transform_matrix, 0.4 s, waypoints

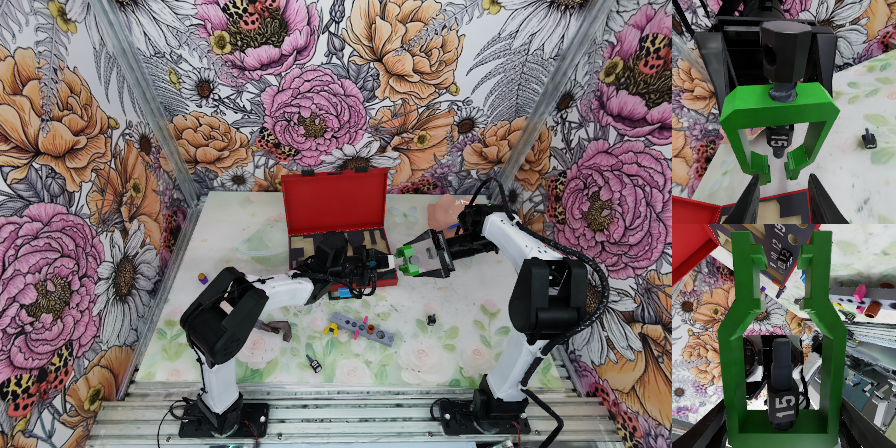R 317 -153 210, -6 93 -37, -81 -26 -52, 76. L 321 -97 184, 22 -95 -22, -86 -8 -50, 34. Camera -137 54 881, 65 -1 -76, -1 -100 1
right matrix: 0.577 -0.815 -0.062 0.317 -0.272 -0.263 0.926 -0.153 -0.770 -0.517 -0.373 0.210; gripper: 0.076
left matrix: -0.458 -0.862 0.216 0.321 -0.296 -0.081 -0.952 -0.097 0.838 -0.500 -0.219 0.184; gripper: 0.034

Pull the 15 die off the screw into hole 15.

right matrix: 0.580 -0.813 -0.060 0.316 -0.270 -0.261 0.927 -0.153 -0.769 -0.521 -0.371 0.211; gripper: 0.034
left matrix: -0.525 -0.834 0.169 0.315 -0.231 -0.051 -0.972 -0.104 0.819 -0.549 -0.166 0.200; gripper: 0.035
